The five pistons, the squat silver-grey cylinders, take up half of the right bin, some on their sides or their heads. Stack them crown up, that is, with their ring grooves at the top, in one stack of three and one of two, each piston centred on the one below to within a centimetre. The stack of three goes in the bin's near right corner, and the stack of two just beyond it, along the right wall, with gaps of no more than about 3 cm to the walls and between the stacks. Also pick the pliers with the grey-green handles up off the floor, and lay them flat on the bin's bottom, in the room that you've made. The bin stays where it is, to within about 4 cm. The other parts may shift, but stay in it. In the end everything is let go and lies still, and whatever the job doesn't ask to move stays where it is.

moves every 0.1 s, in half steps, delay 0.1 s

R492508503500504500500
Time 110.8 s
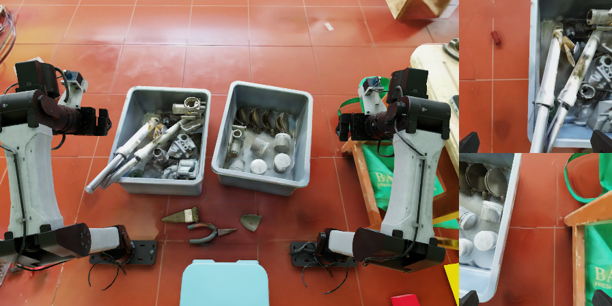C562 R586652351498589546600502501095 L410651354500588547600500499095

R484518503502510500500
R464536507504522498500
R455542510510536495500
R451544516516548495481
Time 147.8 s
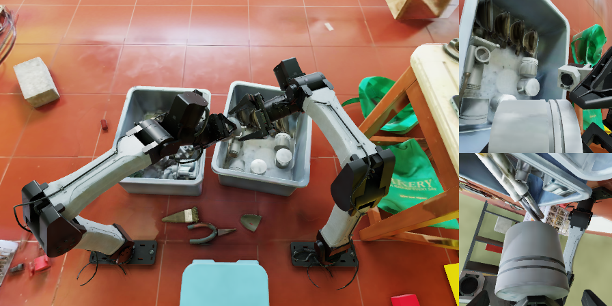C562 R505656356411542482533531411078 L501661356564562546570429498053

R485520507504504496500
R489518507504504496500
R495514508504504496500
R499510512506504495500
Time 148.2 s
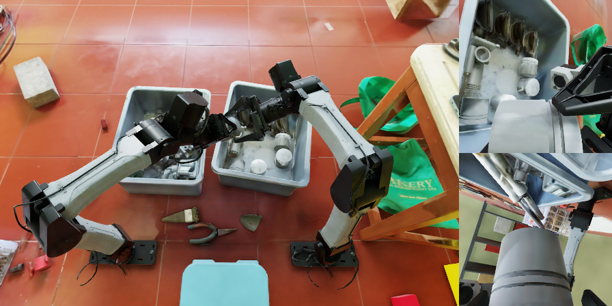C562 R502657356411542482533531411078 L501661356564562546570429498053

R501510510506504495500
R503510510506504495500
R503510508504502496500
R503512508504502496500
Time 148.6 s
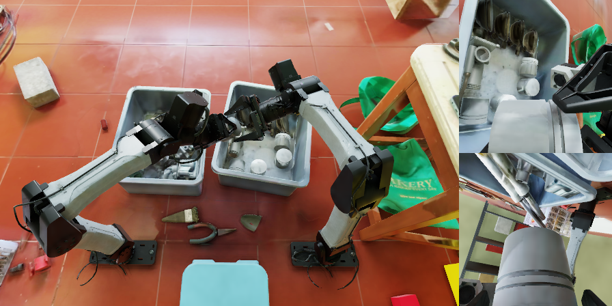C562 R502657356411542483532532411078 L501661356564562546570429498053

R503512508
R503512508
R503512508
R503512508
R503512508
R501510506
R501508506
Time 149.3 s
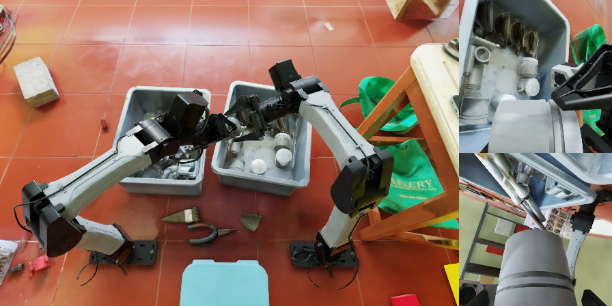C562 R502657357411543484532532411078 L501661356564562546570429498053

R500506504
R500506504
R500506504
R500506504
R500506504
R500504502
R500504502
R500504502
R500504502
R500504502
hold
R500504500
R498504500500500500460
R498504500500500500460
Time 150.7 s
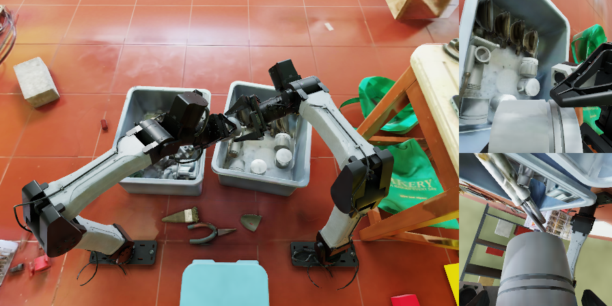C562 R502658357412544484532532411068 L501661356564562546570429498053

R500502500500500500460
R500500502500500500460
R500500502500500500460
R500500500500500500460
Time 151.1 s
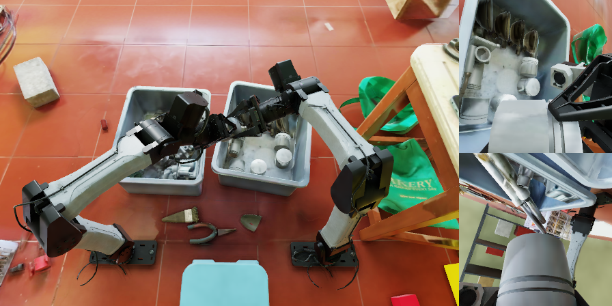C562 R502658357412544484532532411055 L501662356564562546570429498053

L500498500500500500520
L500498500500500500520
L500498500500500500518
hold
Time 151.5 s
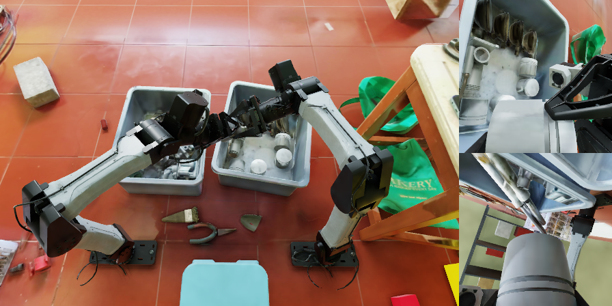C562 R503659357412545484532532411055 L502661357564561546570429497072

R498496500 L498502498
R498496500 L498502498
R498496500 L487494491
R498496500 L478484484
R498496500 L455470472501504506500
R498496500 L434454462505510512500
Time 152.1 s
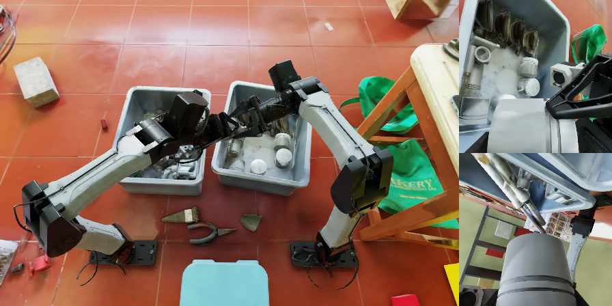C562 R503659357412545484532532411055 L501661356564562546571429498072

R498496500 L441452465507510509500
R506506501504498498490 L437466471511520515500
R512516505509496493490 L434492478512528525500
R527534506519490482490 L424510483513534533500
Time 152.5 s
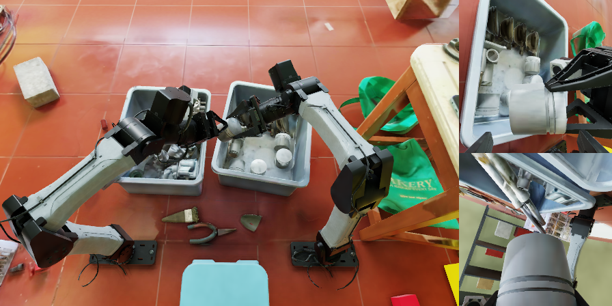C562 R503659357412545484533533412055 L490656354562564545575434490072

R537550509528486473490 L422510481515540537500
R549558510533482465490 L424504477519544536500
R555560505535478461490 L425502474519546534500
R558554499535474461490 L425506472519548534500
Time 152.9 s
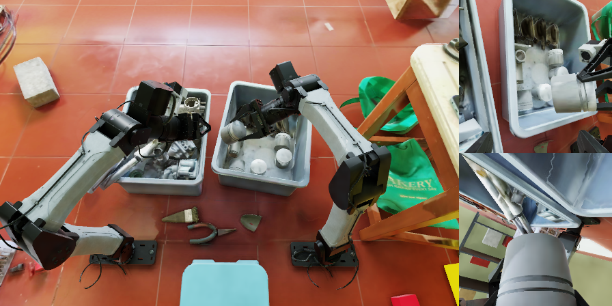C562 R508665358420557485544540419055 L478659355557572540582450473072

R562554495533470461490 L425508472519548536500
R563552490529466459490 L427510472519548536500
R565550488527464459490 L427508474519548536500
R567548486525462460490 L428508476519548534500
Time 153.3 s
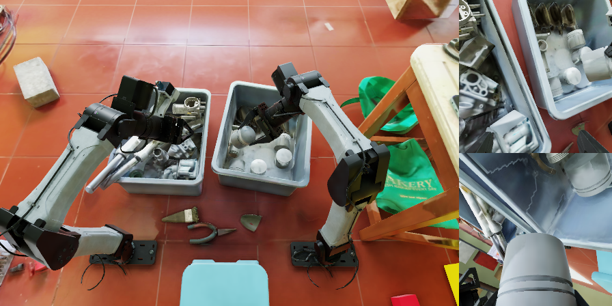C562 R515672357432572484561543434055 L466661355551578536583468454072

R569546482521460460490 L428508476519548534500
R568542480519456460490 L430510476517548535500
R567542482517454460490 L432512476515548535500
R566540478515454463490 L434510478515546533500
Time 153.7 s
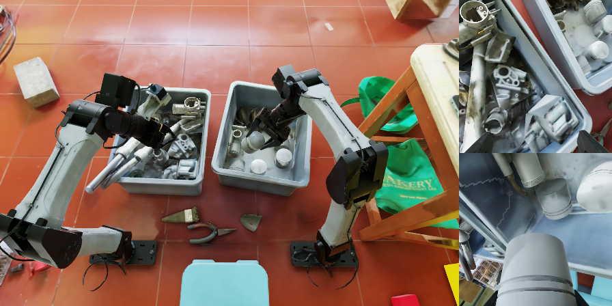C562 R522677355448583481579539452055 L453663355543583535576487436072

R566540476513452463490 L436512480513542531500
R566538474513450465490 L458508482508532523500
R566540472511450465490 L480504482503522514500
R565544468509448465490 L494500482499512508500
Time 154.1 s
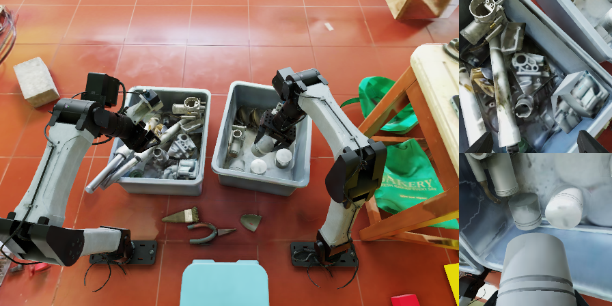C562 R530682354464591480591531473055 L446664355539586534565501424072

R563540464507448465490 L497500484498506504500
R559536463505446467490 L497500486
R559530465505446467490 L497500486
R557528467501446468490 L497500486
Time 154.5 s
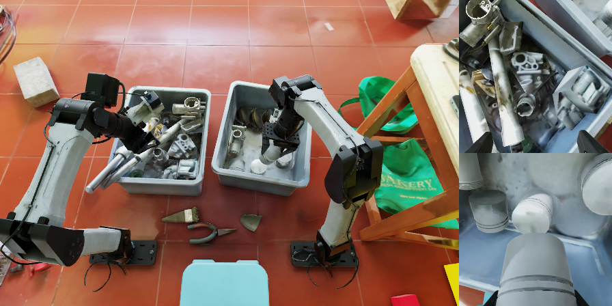C562 R535688350478595476598521494055 L446664355539586534563502423072

R557526469499446468490 L497500486
R553530469495446468490 L497500486
R553536469489446469490 L497498486
R548548472485456471490 L497498490
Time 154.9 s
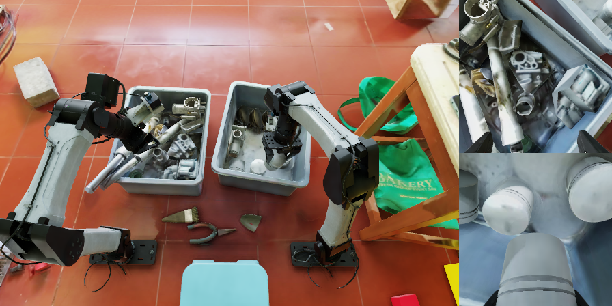C562 R540693347496597474597509521055 L445665354539586533563501422072

R542558476482466474490 L499496492
R536560481482476478490 L500496496
R531550485484482481490 L500494496
R525538488491488485490 L500494496
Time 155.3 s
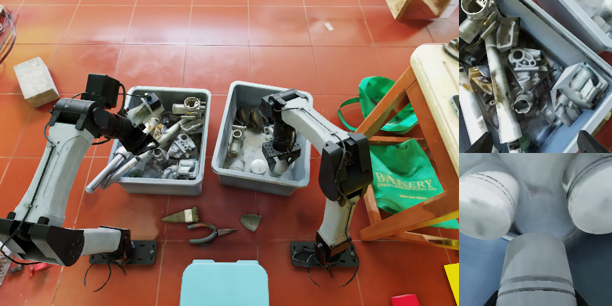C562 R543701345505595468595505531055 L445665354538587532563501422072

R523532488493490487490 L500494496
R521528488493492487490 L500494496
R521526488493494487490 L500494496
R521526488493494487490 L500494498
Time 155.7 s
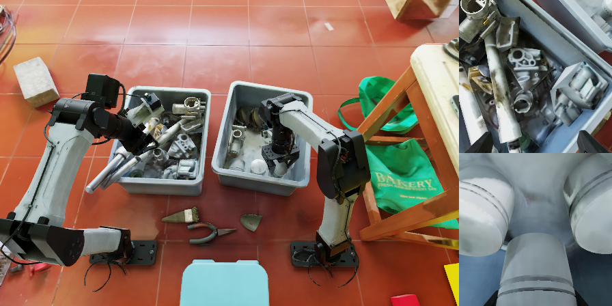C562 R543706345507595468594505533055 L445665353538587532563501422072

R521524484493494487490 L500496498
R521524484493494487490
R521520484493494487490
R521514484493494487490
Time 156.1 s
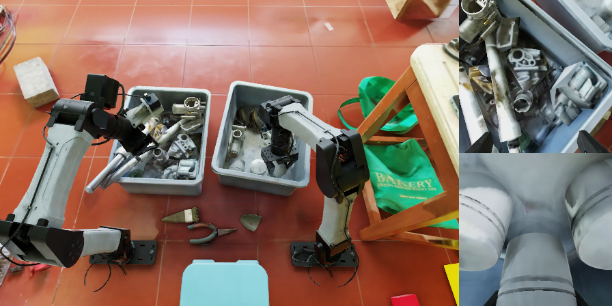C562 R543709345507595468594505534055 L445664353538587532563501422072

R521510484493494487490
R523508484491494487490
R522506482491494487490
R522506482491496487490
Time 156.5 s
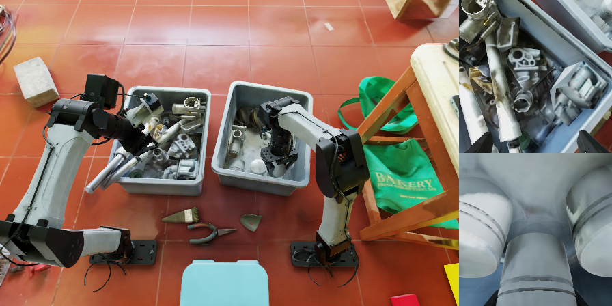C562 R543709346507595469594505534055 L445664353538586532563501422072

R522504482491496487490
R522504482491496487490
R522504482491496487490
R522504482491496487490
R522504482491496487490
R520504480491496487490
R517502482491496489490
R511498487493498493490
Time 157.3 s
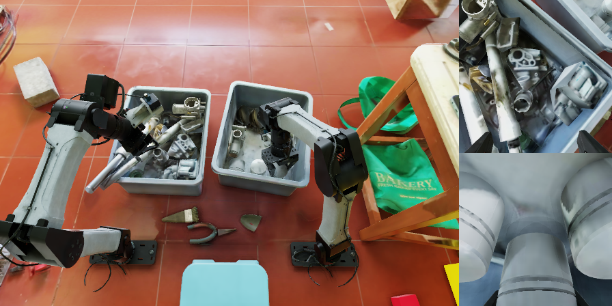C562 R545710345510594467594502535055 L445664353538586532563501422072

R507496491
R505496492
R505496493
R505496493
R505496493
R505496493
R505496493
R503496494
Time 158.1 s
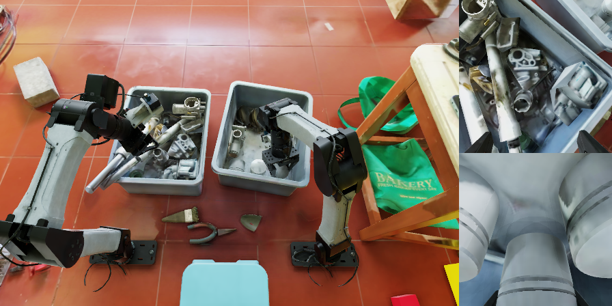C562 R545710344512593466594500535055 L445664353538586532563501422072

R502498496
hold
hold
hold
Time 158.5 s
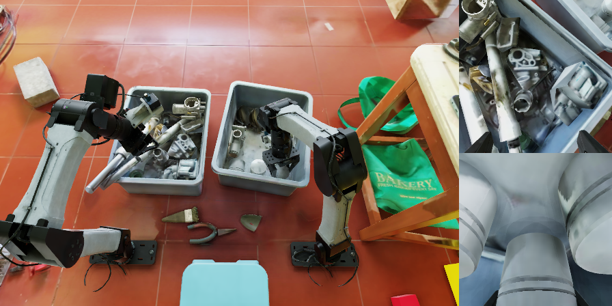C562 R546710344513593465594500535055 L445664353538586532563501422072

R502502496
R501506494
R501512494
R500516498
R496514504
R495518508
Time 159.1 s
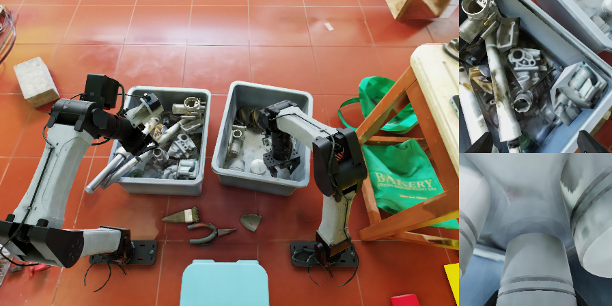C562 R547711342514592463594500535055 L445664353538586532563501422072

R495520508
R497522508
R497516508
R495510508
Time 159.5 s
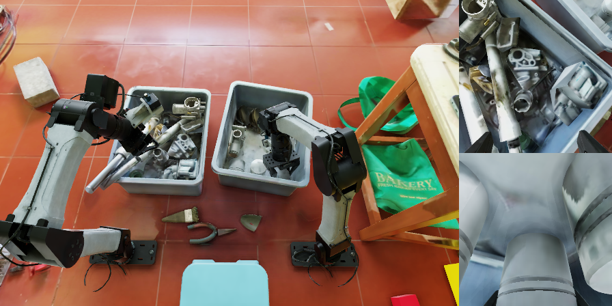C562 R547714342514592463594500535055 L445664353538586532563501422072

R495508508
R497506508
R497506506
R497506506
R497506506
R497506506
R497506506
R497506506
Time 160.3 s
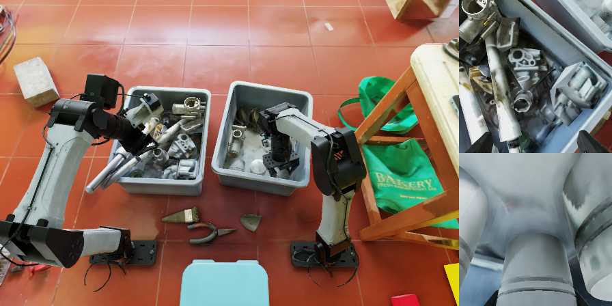C562 R546714342514592464594500535055 L445664353538586532563501422072

R496504504
R498504504
hold
hold
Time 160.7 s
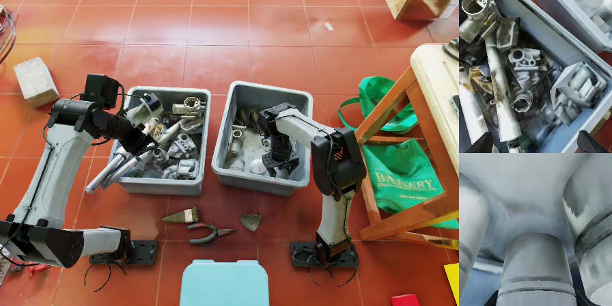C562 R546714343513593465593500535055 L445664353538586532563501422072

hold
R500500500500500500514
R500500500500500500510
R500500500500500500509
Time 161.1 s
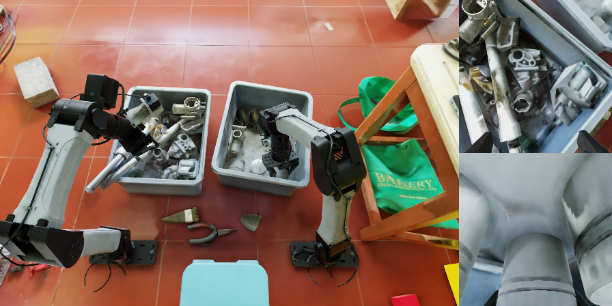C562 R546714343513593465593500535066 L445664353538586533563501422072

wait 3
R500492500 L514498501500504496500
R500482500 L528498504499508492500
R500458500 L557498507499518484500
R500436500 L583498509500528476500
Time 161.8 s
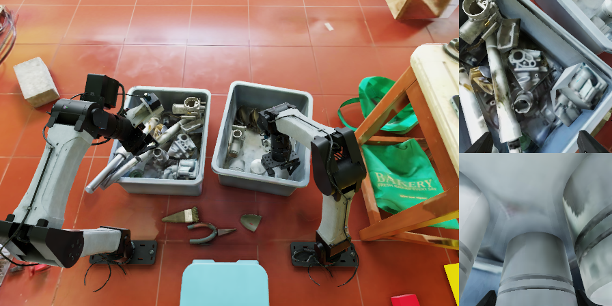C562 R546714342514592464593500536065 L447664353540586533562501421072

R498436504 L577498509498526476500
R500420502508502501500 L583496511500528472500
R504404500512504501500 L589494510499532470500
R504404502514504501500 L585496509500530472500
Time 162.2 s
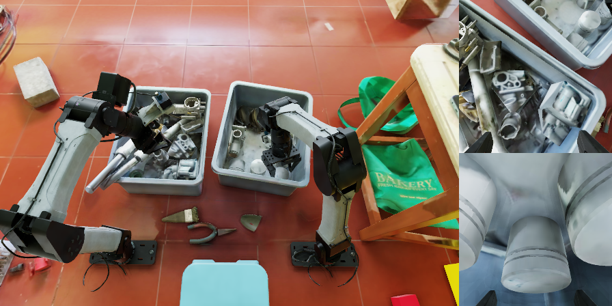C562 R546707343514592464593500536065 L456664354551581528553496415072

R508410517524510496517 L591496510499534470500
R514426527527516492517 L595492512501536468500
R514444527525518492509 L585492509502532472500
R514456545529522489500 L591490508501534470500
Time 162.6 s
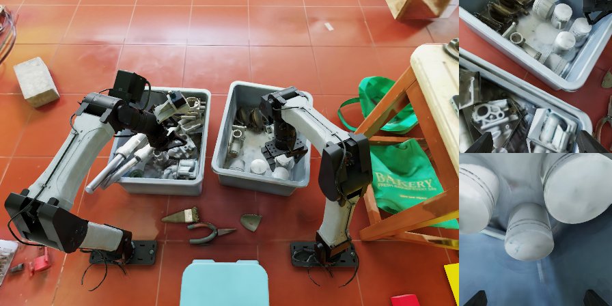C562 R547697346514595472594495533081 L468665356564575519540489409072

R513464561533526487500 L595486508503536468500
R511470561531524487500 L585486507504534472500
R510486567531526489500 L589488506503536470500
R508502572533530489500 L593486506503536468500
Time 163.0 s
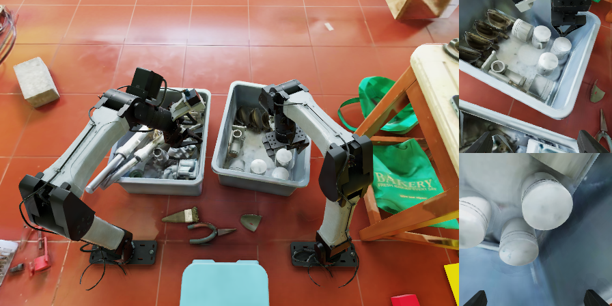C562 R547693353518597483596487524081 L480665357574566509526485404072

R504506568531526491500 L583488505503534470500
R499504576536528493500 L587490504501536468500
R495502581540528494500 L587488504503536468500
R495502577538526495500 L583486503503534470500
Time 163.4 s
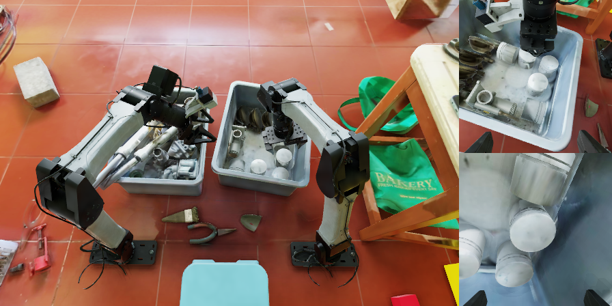C562 R548695360521597492597480512081 L492664359582557499510483402072

R495504575538526495500 L576488499502532472500
R493504575538526497500 L564488498502528476500
R490504573536524499500 L558490499502524478500
R492500563532520499500 L548494496500520482500
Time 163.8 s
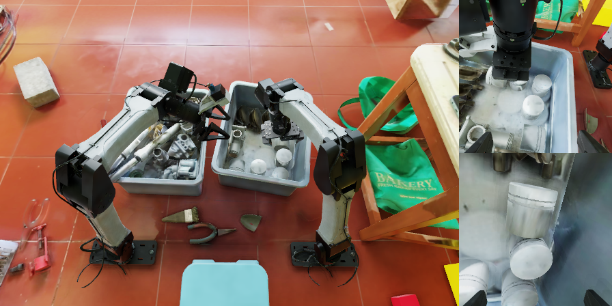C562 R548697368524597501597476499081 L502663361587548489497484401072

R493504553528518500500 L534498493499516486500
R494504543524514500500 L522498494499512490500
R495508537522512500500 L514500495497510492500
R497514530518510500500 L514502495497508494500
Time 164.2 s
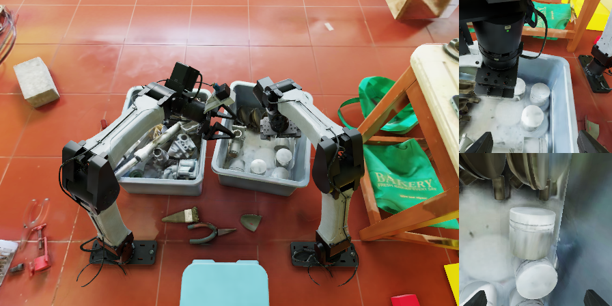C562 R547699373525596509596476490081 L506662361589544486492485401072

R498516526516510501500 L512502495497508494500
R498514526518510500500 L512504495497508494500
R498510526516508501500 L512506495498508496500
R498504524514506501500 L512506495498508496500
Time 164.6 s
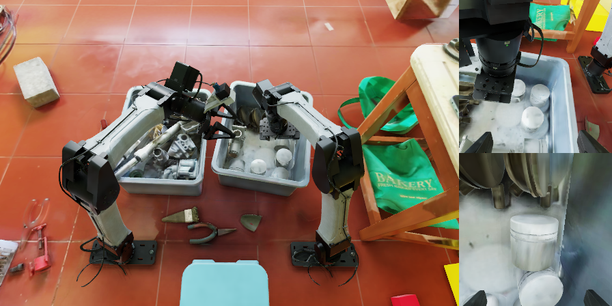C562 R547703374526596511596475487081 L506662361589543486491486401072

R498496522514506501500 L512506495498508496500
R498494520512506501500 L512506495498508496500
R499494516510506499500 L512506495498508496500
R499494516510504499500 L512506495498508496500
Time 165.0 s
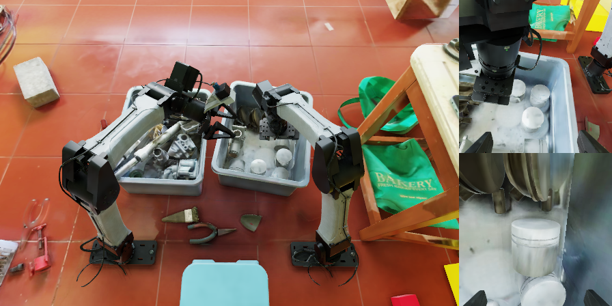C562 R547703375526596512596476486081 L506662361589543486491486401072

R499494516510504499500 L510508495496506496500
R499494516510504501500 L506506495
R499494516510504501500 L502502496
R499494514510504501500
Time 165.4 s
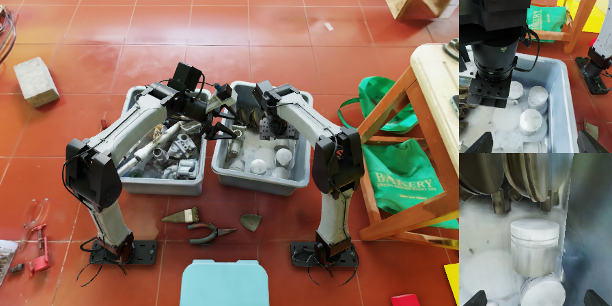C562 R547703375526596512596476486081 L507663360589542483488485402072

R499494514510504501500
R499494514508504501500
R497492516510504501500
R497492516510504501500
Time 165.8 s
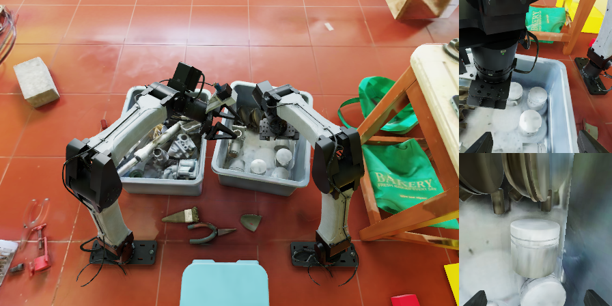C562 R547703375526596512596476486081 L507662360589541483488485402072

R497492516510504501500
R497492516510504501500
R497492516510504501500 L500504498
R499492514508504501500 L500504498
R499492510506502499500
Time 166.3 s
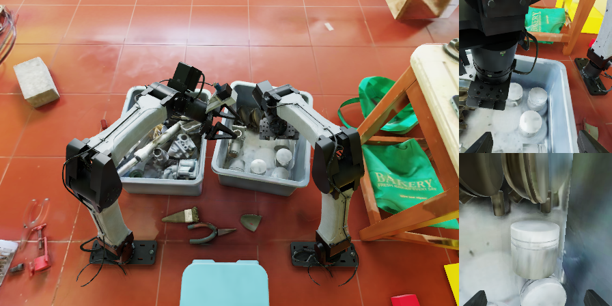C562 R547703375526596513596476484081 L507662360590541483488485402072

R499492508
R499492506
R499492506
R499492506
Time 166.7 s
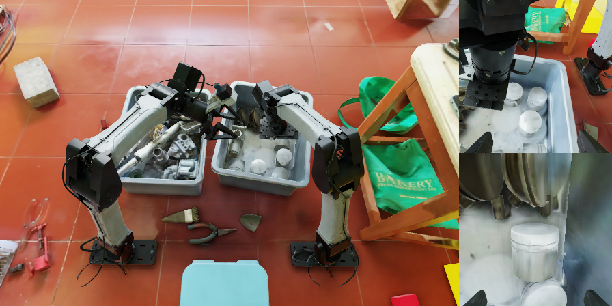C562 R547703376527595514596476484081 L507663360589541483488485402072

R499492506
R499494506
R499494506
R501502506504502504500
R503510506504502504500
R508530503
R512548499
R510536499
R510534503
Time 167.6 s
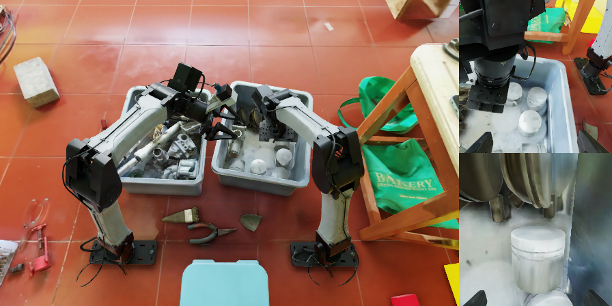C562 R548709375527595514595475483081 L507663360589541482488485402072

R509532507
R512538503
R510526503
R508522505
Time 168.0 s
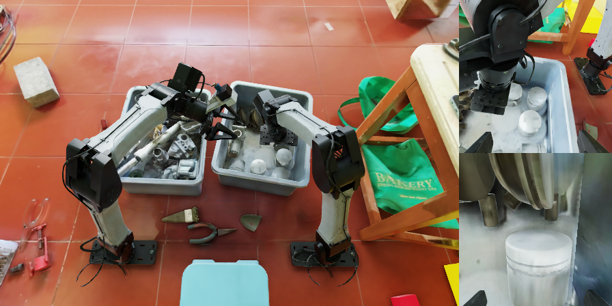C562 R549713375526595515595476482081 L507663360589541482488485402072

R508522503
R510526499
R510528497
R510526497
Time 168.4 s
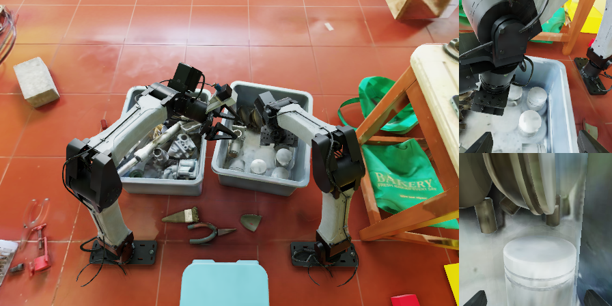C562 R549715376526595517596477481081 L507663360589541482488485402072

R510528497
R510526497
R510522497
R508518497
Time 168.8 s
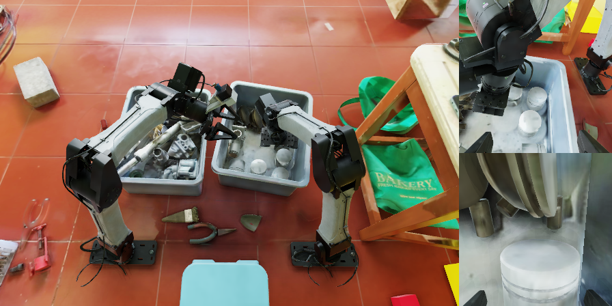C562 R550717376525595518596478481081 L507663360589541482488485402072

R508518495494498501500
R507516493494498501500
R507516493494498501500
R507516493494496501500
R507516493494496501500
R507516491494496501500
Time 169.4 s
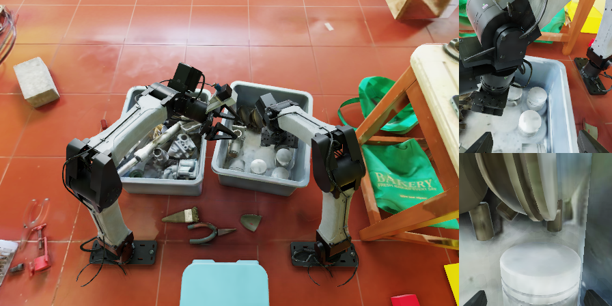C562 R550717377525595518596478481081 L507663360589541482488485402072

R505514492494498501500
R505514492494498501500
R505514493494498501500
R505514493494498501500
R505514493494498501500
R505514493494498501500
R505514493494498501500
R505512493
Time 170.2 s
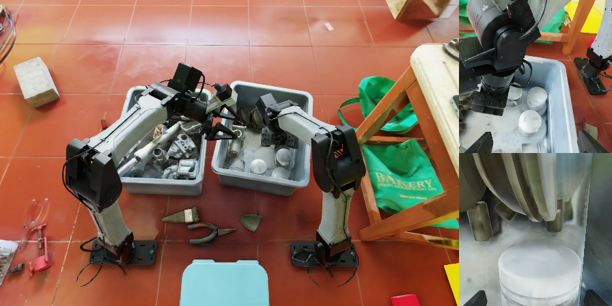C562 R550718376526595517596478481081 L507663360589541482488485402072

R501510494
R499506494
R496504496
R496504496
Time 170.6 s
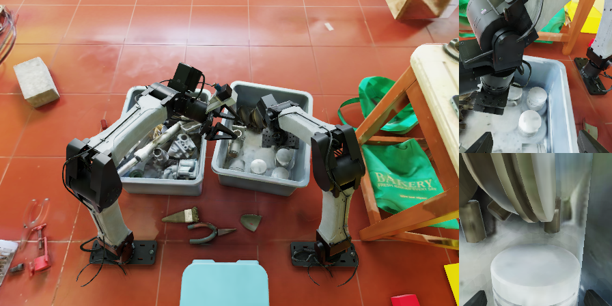C562 R551719376526595516596477482081 L507663360589541482488485402072

R496504496
R496502496
R496502496
R496504496
R496504496
R496504496498498502460
R496502496498498502460
R496502496498500502460
R498502496498500502460
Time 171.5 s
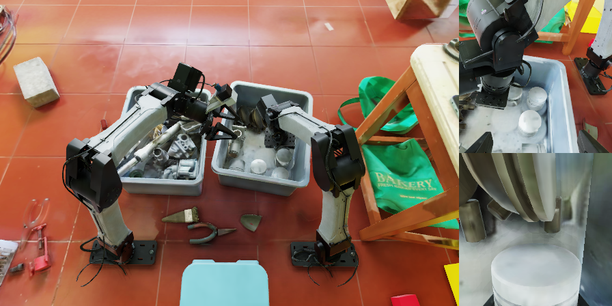C562 R551719376526595516596477482056 L507663360589541482488485402072

R498502496498500502460
R496502496498500502460
R494490497498498502490 L506496503
R490476499500498502490 L513492507500502500500
R484448501505486510490 L531484513502506498506
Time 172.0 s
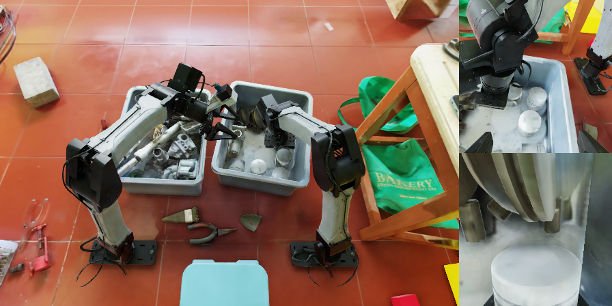C562 R551719376526595516596477482056 L508663360589541482488484402072

R476422504512476517490 L546478522502508496506
R470400507518466524490 L554488515502508496500
R469382509527460530490 L551502504500508496500
R474382506527456532490 L532504497498506498500
